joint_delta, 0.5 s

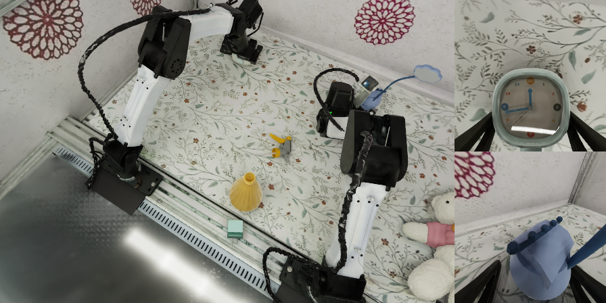R joints 20 142 84 32 47 18, 585 -217 27, 85 -46 -26, -48 -88 2, 92. L joints -8 142 118 -42 -6 -13, 570 233 21, 43 4 -90, 9 -100 0, 93. Camera -84 -85 694, 38 22 -90, 51 -86 0

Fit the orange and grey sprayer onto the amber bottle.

R508474488486518504501 L496437473465503501501
